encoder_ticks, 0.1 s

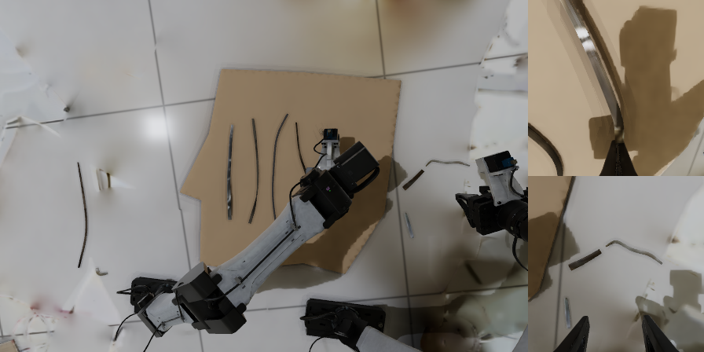R joints -34 114 97 -66 -12 -58, 358 -429 122, 22 11 -97, 41 -91 -1, 49. L joints -44 140 120 -59 11 -51, 352 -154 38, 1 -27 -96, 9 -96 27, 2. Camera 397 -13 746, -8 4 -100, 11 -99 -5
1659,3341,3154,1292,1908,1392,49,1544,3637,3409,1381,2169,1473,2

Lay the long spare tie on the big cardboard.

1659,3341,3154,1292,1908,1392,49,1543,3643,3402,1388,2170,1477,0
